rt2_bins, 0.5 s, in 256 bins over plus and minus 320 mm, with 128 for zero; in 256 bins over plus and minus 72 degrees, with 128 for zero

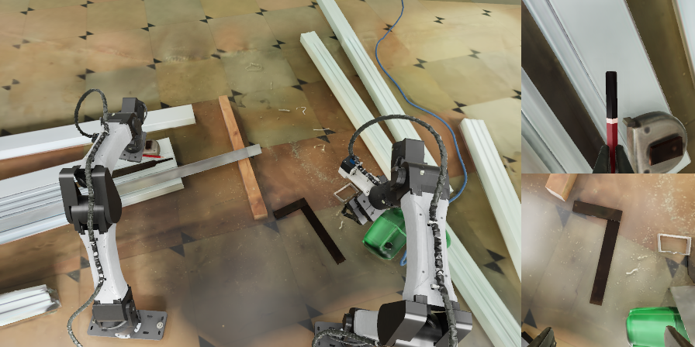R 277 -276 254, 30 30 -91, 70 -71 -1, 80. L 496 397 110, 27 34 -90, 96 -4 27, 6. Camera -113 -47 949, 55 2 -83, 6 -100 2

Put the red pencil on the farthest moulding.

0 128 128 128 128 128 128 36 124 176 120 126 123 161 255
